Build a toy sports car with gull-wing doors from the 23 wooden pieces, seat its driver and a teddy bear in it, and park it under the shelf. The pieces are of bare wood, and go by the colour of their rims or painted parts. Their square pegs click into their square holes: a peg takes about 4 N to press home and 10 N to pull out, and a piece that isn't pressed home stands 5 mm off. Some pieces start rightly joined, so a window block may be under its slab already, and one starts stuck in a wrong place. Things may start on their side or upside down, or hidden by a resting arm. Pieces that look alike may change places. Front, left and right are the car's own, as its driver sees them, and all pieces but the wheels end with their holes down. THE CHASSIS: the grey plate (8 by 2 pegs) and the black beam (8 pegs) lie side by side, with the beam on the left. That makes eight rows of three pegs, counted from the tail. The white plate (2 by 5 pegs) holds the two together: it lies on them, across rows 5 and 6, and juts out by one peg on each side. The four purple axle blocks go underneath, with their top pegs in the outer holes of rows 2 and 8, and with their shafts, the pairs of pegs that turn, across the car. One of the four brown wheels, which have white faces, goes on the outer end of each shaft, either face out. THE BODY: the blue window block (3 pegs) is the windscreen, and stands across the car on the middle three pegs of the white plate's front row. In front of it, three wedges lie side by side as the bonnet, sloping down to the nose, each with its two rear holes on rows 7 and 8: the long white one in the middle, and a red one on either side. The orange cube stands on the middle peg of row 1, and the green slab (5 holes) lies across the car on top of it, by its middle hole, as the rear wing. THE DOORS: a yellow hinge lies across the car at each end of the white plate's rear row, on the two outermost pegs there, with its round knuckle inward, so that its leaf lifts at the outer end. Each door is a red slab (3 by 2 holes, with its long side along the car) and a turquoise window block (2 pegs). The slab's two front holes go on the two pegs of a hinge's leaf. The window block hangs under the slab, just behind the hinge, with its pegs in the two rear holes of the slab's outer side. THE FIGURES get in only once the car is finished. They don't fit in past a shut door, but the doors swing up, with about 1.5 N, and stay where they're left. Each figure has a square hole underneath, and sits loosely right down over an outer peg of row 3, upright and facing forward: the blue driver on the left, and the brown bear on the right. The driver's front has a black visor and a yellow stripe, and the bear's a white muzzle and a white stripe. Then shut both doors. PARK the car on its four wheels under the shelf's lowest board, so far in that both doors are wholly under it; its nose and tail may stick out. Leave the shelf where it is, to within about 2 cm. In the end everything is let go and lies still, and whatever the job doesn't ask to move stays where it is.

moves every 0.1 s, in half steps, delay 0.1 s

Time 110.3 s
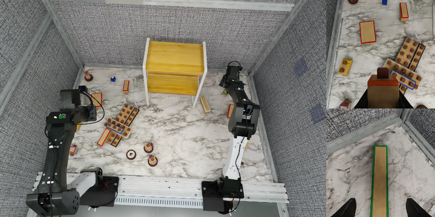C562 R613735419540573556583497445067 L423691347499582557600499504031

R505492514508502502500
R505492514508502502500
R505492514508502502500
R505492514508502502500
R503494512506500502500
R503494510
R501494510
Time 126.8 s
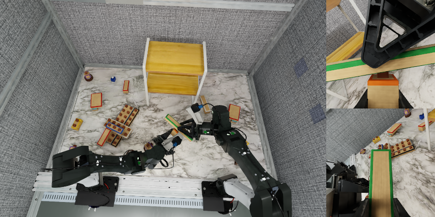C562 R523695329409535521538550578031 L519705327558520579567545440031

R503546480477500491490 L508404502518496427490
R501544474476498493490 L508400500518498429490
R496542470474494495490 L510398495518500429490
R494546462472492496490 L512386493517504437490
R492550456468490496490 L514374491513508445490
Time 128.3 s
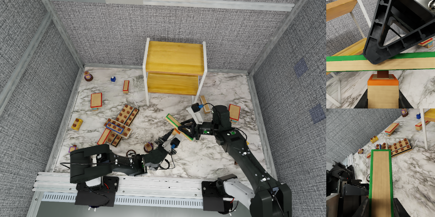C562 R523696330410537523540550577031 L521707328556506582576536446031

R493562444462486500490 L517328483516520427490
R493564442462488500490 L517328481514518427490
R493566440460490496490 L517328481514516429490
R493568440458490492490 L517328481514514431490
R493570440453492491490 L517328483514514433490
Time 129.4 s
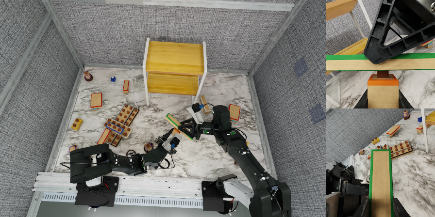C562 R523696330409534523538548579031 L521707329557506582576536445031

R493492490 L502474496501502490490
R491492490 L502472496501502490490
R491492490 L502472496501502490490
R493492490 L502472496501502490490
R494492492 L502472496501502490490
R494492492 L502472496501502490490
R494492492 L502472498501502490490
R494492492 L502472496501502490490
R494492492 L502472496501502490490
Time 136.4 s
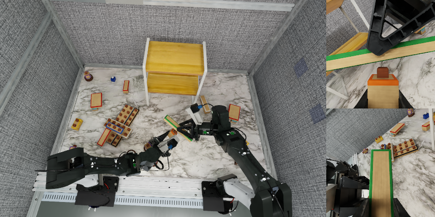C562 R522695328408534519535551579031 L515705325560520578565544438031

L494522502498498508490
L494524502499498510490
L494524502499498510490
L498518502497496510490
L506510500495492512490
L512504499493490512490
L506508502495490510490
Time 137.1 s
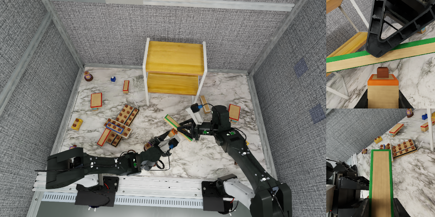C562 R522695329408534520536550579031 L516704325559521578565545439031

L498522500495492510490
R498502496 L496522500496496508490
R498502496 L496522500496496506490
L496522498498496506490
L496522498498496506490
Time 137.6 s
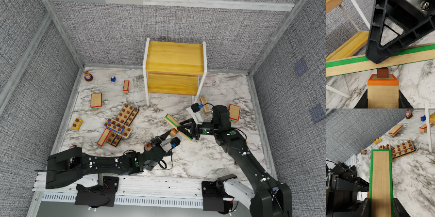C562 R522694329408534521536550579031 L517703325557523579566545440031

L496522498498496506490
L496522500498496506490
L496522500498496506490
L496522500498496506490
L496522500498496506490
L496522500498496506490
L498522500498496506490
L498518500498498506490
L498512500
L498508500
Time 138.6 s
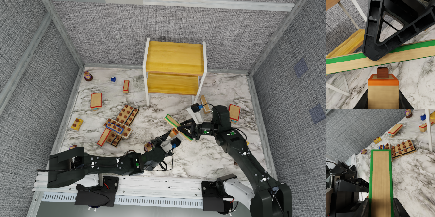C562 R523695329408534521536550578031 L517705325556524580566546440031

L498508500
L498508500
L498508500
L498508500
L498508500
L498508500
L498506500
L498506500
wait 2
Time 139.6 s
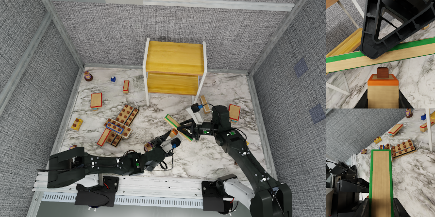C562 R522695329408534520536550578031 L516706325555525580566546440031

hold
L500502502
L504502508502504500490
L507502510502506500490
L508500508504506500490
L504496506504506498490
L504494504
L502496502
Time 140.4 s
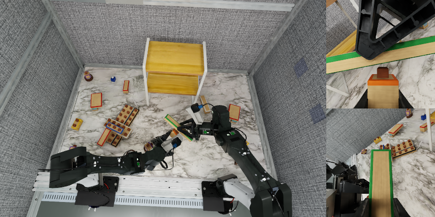C562 R522695329408534520536550578031 L517706326556525579565547440031

hold
hold
hold
hold
hold
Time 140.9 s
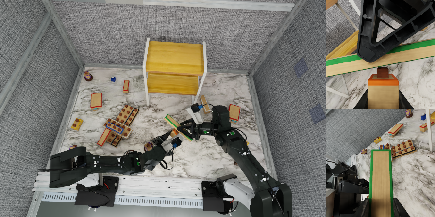C562 R522695329408534520536550578031 L518706326557524579564547439031

hold
hold
hold
hold
hold
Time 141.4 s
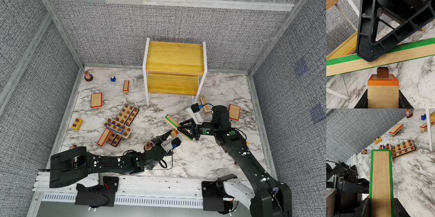C562 R522695329408534520536550578031 L518706326558524578564547439031

L500498502
L502496504
L504494506
L506494504
R500506498496500498490 L512480503502500496490
R500512494494500498490 L516468503501500490490
R499520490488498497490 L520448503503500484490
R501528486484498495490 L524432503505500476490
R503532490484502493490 L518428505507498476490
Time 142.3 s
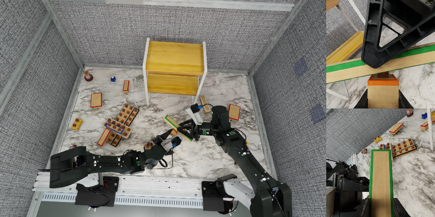C562 R522695328408535520536551578031 L518705327558523578564547439031

R508538492481504491490 L514420507506496472490
R510544493479506489490 L511412509508494469490
R512548495479506489490 L509404512508494467490
R514550495479508487490 L507400514508492465490
R514552495477508487490 L507398514510492465490
R514550493477506487490 L507398512510492465490
R512548491477506489490 L507398512510492465490
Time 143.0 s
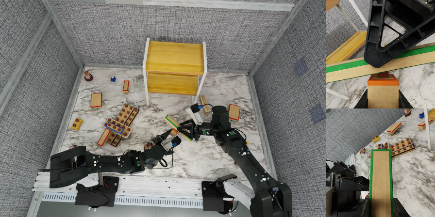C562 R523696329409536521538550577031 L518705327557523579564547439031

R511548489477504489490 L509398512512492455490
R511548489477504489490 L511400509513492445490
R509548487477504491490 L512402507516492435490
R509546485477502491490 L514404507518492429490
R507546484475500491490 L514404503518494429490
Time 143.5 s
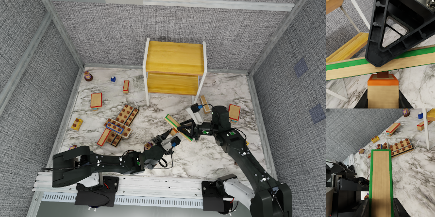C562 R523696329410536522539550577031 L518706327558518580568544441031

R505544478476498493490 L514404501516496431490
R501542474474496495490 L514402497516498433490
R498542470474494495490 L516400495516500433490
R496544464470492498490 L520386493515504441490
R494548456468490498490 L521374489513508447490
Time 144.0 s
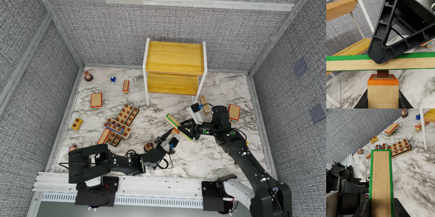C562 R523696330410537524540549577031 L520706328557505582576535445031

R493554452462490496490 L521360487515508447490
R495562448458490494490 L523344487517510443490
R495568444454492495490 L523340485517508439490
R495572442452494495490 L523338485516506435490
R495572442454494493490 L523336485514506435490
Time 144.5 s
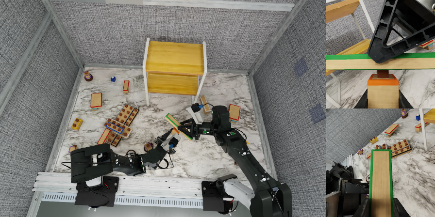C562 R523696330410536524540549577031 L520706329557503582576535446031

R495572442457492490490 L525334487510506435490
R495572446459488488490 L523332489511510437490
R495570446461484486490 L524330491511514439490
R493568448459482488490 L521330489515518437490
R493566450457480490490 L523328487516520435490
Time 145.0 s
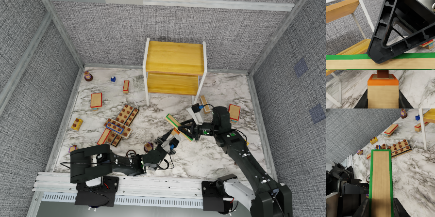C562 R523696330410536524541549577031 L520706328557504582576536446031

R495566450458482496490 L523330485518520431490
R495566446458484498490 L525330481518520429490
R497568442456488498490 L525332479516518429490
R495572442456492496490 L525336479514516431490
R497574442454492493490 L525338479514514433490
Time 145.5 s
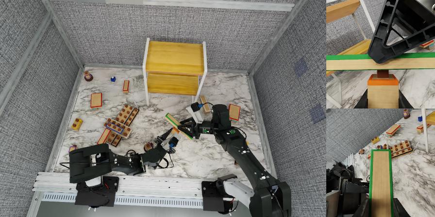C562 R523695331409535522538548579031 L520706329557504582576535446031

R497574442451492491490 L525338481514514435490
R495556454462494494490 L521376487511510451490
R496536468474494495490 L521414489506506466490
R495516478486494499490 L516450493503504480490
R495496490496496502490 L510486495500500494490
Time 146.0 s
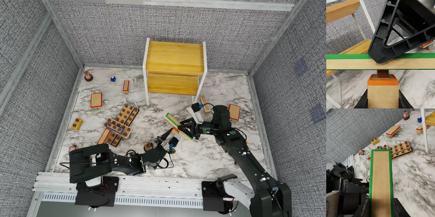C562 R523695330409535523538548579031 L520705329557504582576535446031

R495496490496496502490 L510484495
R495500490494496500490 L510484495500500494490
R496500492494496500490 L510484495500502494490
R498500492494496500490 L510484495500502494490
R498500492494496500490 L510482495500502494490
R498500492494496500490 L510482495500500494490
R498500492494496500490 L510482495500500494490
R496500492494496500490 L510482495500500492490
R496500492494496500490 L510482495500502492490
R496498492 L512482495500502492490
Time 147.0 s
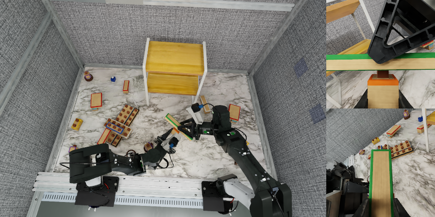C562 R523695330409535523538549579031 L520706329557504582576535446031

R496498494 L512482495500502492490
R496498492 L510480495500502492490
R496498494 L510480495500500492490
R496498494 L510480495500500492490
R496498494 L510480495500500492490
R496498494 L510480495500502492490
R496498494 L512480495500502492490
R496498494 L512480495500502492490
R496498494 L510480495500502492490
R496498494 L510480495500500492490
R498498496 L510480495500500492490
L510480495502500492490
L510480495502502492490
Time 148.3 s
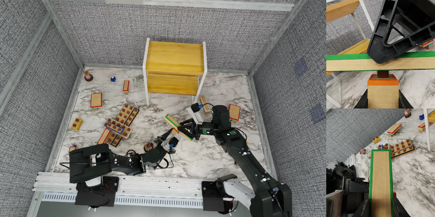C562 R523695329409535521538550578031 L520706329557504582576536446031

L512480495500502492490
L512480495500502492490
L506488494500502492490
L501494490500502492490
L493506486500502492490
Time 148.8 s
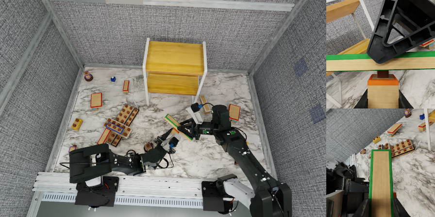C562 R523695329409535521537550578031 L519706329557504582576536446031

L487518485500502492490
R500500504 L485526483500502494490
R500498506 L485530483
R500498506 L491514484498502500490
R502498508506504500490 L495502488496504506490
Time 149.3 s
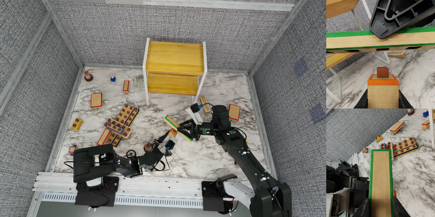C562 R522695328408535518535552578031 L516711327558504582576535445031

R502498508506504500490 L497492490493506516490
R502498508506504500490 L495488488489506525490
R502498508506504500490 L495490490488508529490
R502498508506504500490 L499500490486508533490
R502500506 L504510492488508531490
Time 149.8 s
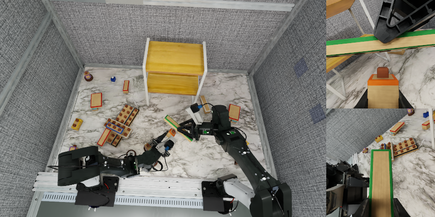C562 R522695328408535519535552578031 L514708326559511580571540442031

R502502506 L502512496489506527490
R502504504 L502510498491504519490
R504504502 L502502498495502510490
R504506502 L504492498
R504506502 L506484500
